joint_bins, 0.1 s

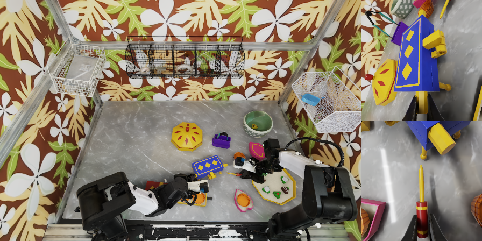R joints -5 89 42 -41 -33 -82, 243 -227 33, 7 54 -84, 98 -19 -4, 13. L joints -61 93 21 43 -20 42, 223 4 61, 69 -57 -45, -67 -25 -70, 14. Camera -117 59 888, 63 0 -78, 0 -100 0

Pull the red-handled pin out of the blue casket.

129 128 127 129 128 129 21 128 128 128 128 128 128 0
